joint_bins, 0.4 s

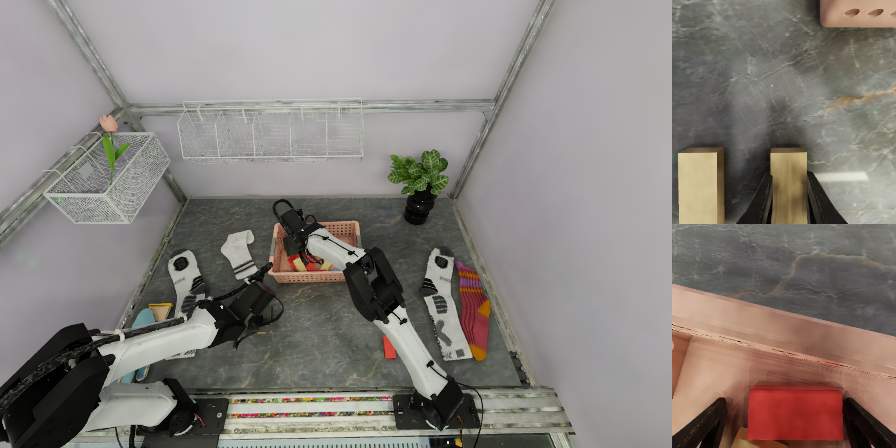R joints 40 145 122 -36 15 23, 494 46 17, 53 11 -84, 22 -98 1, 85. L joints -41 81 34 -21 -13 -38, 236 151 17, 42 -6 -91, -2 -100 6, 24. Camera -50 -63 790, 64 -1 -77, -2 -100 0

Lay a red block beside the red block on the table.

128 128 128 128 128 128 67 128 128 128 128 128 127 118
